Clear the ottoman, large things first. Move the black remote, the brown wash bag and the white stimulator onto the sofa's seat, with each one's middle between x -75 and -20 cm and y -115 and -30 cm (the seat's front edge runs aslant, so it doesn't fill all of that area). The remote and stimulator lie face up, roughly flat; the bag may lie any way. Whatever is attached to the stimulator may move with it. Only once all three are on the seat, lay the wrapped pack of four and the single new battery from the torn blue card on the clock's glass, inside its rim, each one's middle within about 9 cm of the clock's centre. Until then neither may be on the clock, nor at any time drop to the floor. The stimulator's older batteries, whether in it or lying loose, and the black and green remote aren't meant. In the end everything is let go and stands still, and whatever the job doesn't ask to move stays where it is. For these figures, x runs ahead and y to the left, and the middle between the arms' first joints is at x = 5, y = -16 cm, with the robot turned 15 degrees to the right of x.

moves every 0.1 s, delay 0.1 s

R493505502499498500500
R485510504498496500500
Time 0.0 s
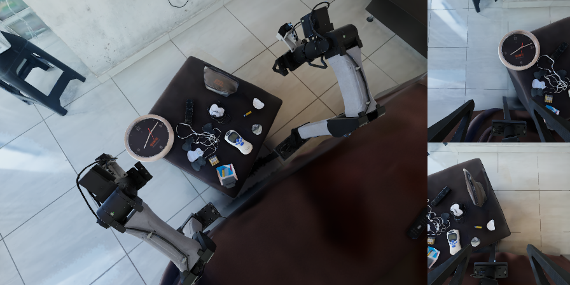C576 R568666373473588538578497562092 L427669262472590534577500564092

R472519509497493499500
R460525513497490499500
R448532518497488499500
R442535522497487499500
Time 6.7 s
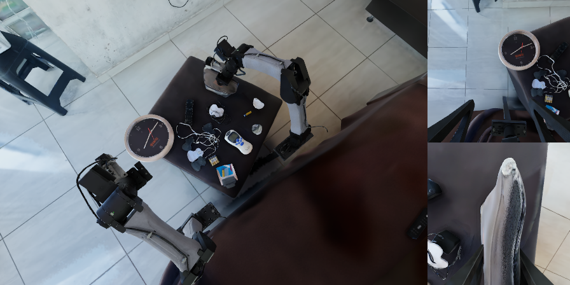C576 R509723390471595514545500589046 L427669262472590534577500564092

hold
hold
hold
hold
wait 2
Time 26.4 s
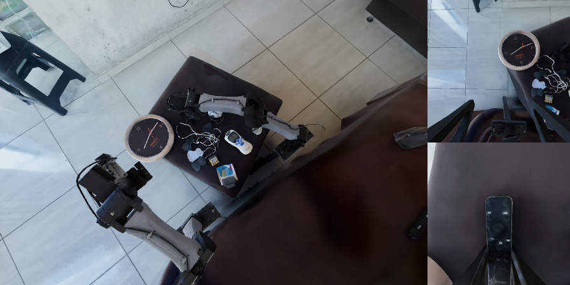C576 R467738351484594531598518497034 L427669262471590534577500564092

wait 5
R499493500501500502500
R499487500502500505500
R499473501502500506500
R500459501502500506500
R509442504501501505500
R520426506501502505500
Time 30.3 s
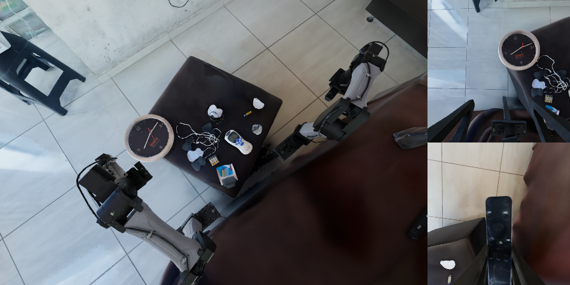C576 R646700359521597516571496430034 L427669262471590534577500564092

R554483450499497493500
R554485451498497494500
R555488452497497495500
R557491453497497496500
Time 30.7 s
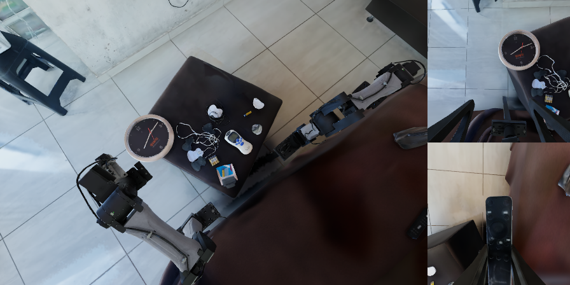C576 R665696340526596510564491424034 L427669262471590534577500564092

R558491452498497496500
R559489452499498495500
R559488452500498495500
R559488453500498495500
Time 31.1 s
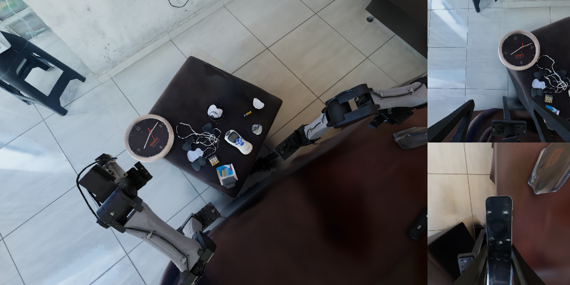C576 R685694321527596505558488420034 L427669262471590534577500564092

R559489453500499495500
R559490452501500494500
R559491451501501491500
R559490451501501489500
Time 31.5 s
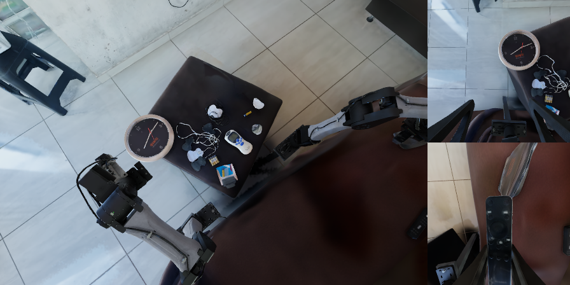C576 R705692303532595502552484416034 L427669262471590534577500564092

R560490451501502486500
R563488451500502483500
R563496452500502484500
R567503451500502484500
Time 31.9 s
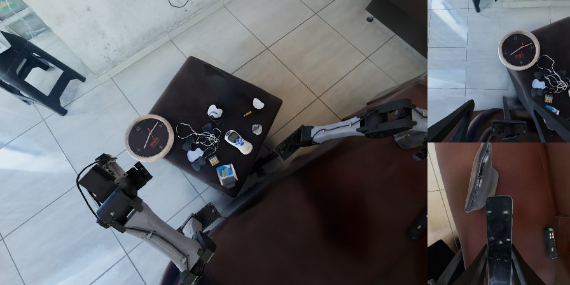C576 R722691285540592499543480412034 L427669262471590534577500564092

R558527462501501488500
R546549472501500492500
R531560485502498496500
R526562491502497496500
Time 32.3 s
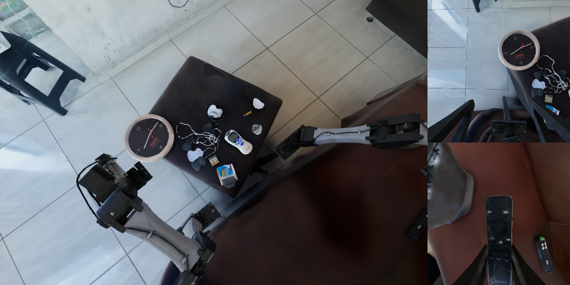C576 R733705275542591498539480410034 L427669262471590534577500564092

R523556494501496496500
R521550494501497496500
R519539495501497498500
R516532497502496501500
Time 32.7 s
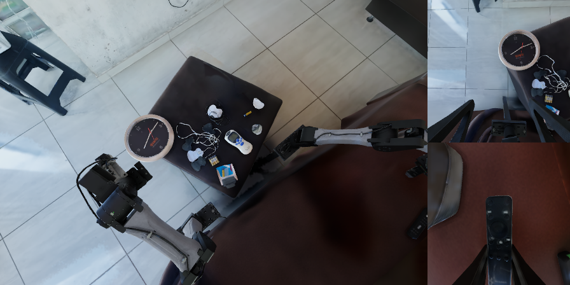C576 R736725274536593501540485410034 L427669262471590534577500564092

R513524498503496502500
R511514498502497501500
R505505501502497500500
R502501501502497499500
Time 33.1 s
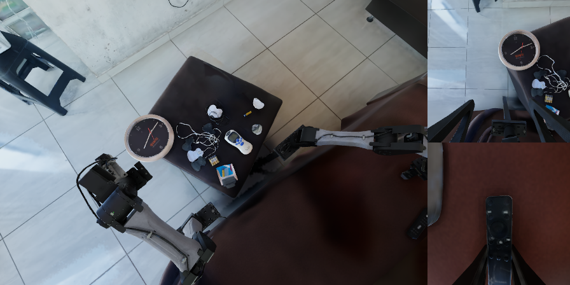C576 R738730273533594501541487410034 L427669262471590534577500564092

R502500502502497499500
R503500501502497498500
R504499501502497498500
R504501501502497498500
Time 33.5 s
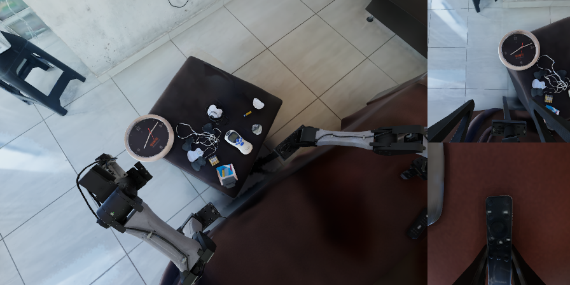C576 R737730273532595502542488410034 L427669262471590534577500564092

R504501500501498498500
R502501500
R502501500
R502501500
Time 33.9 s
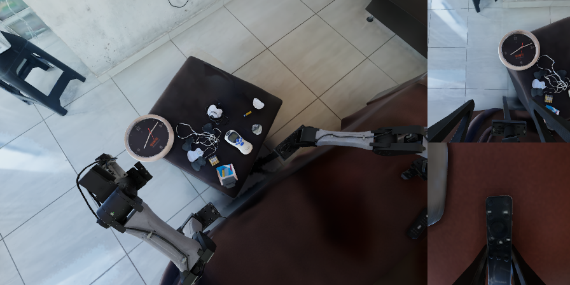C576 R738730273533594504543489411034 L427669262471590534577500564092

R502501500
R502501500
R502501499
R502501499
hold
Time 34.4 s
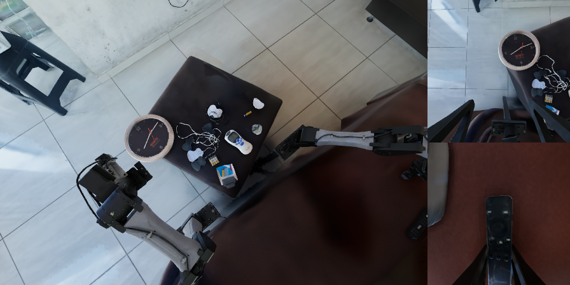C576 R738730273534594504543488411034 L427669262471590534577500564092

hold
hold
hold
R499502500
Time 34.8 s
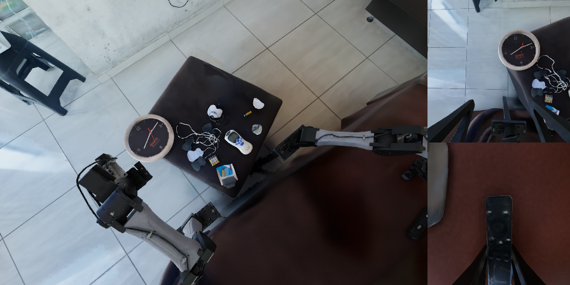C576 R739730273534594504543488411034 L427669262471590534577500564092

hold
R499502500500500501540
R499502500500500501540
R499502500500500501531
R499501500500500501509
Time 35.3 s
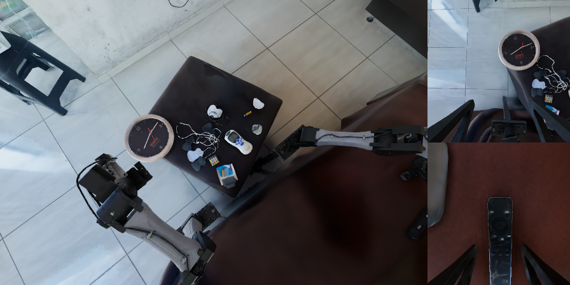C576 R739730273534594504543488411077 L427669262471590534577500564092

hold
hold
hold
R499498500
